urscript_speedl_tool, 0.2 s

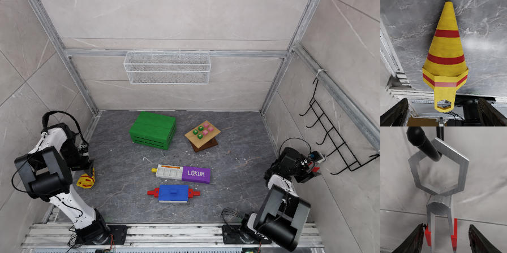R 541 691 361, 97 18 14, 14 1 -99, 55. L -501 780 360, 4 94 -34, 99 1 13, 87. Camera 877, 1 76 65, 100 -1 0

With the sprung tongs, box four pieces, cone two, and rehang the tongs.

speedl(in_tool([0.002, 0.000, -0.002, 0.00, -0.02, -0.01]), a=5) # right
rq_move(103) # right
speedl(in_tool([0.000, 0.000, 0.000, 0.00, 0.00, 0.00]), a=5) # left
rq_move(11) # left
